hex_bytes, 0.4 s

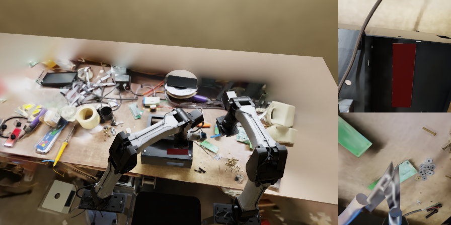R 277 831 410, -5 100 -4, 34 -1 -94, 9. L 73 852 366, 6 100 2, 1 2 -100, 40. Camera 971, 2 84 54, 100 -2 0

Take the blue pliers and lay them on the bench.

8017FB800800800800FFF9FD82477C88BC42695950
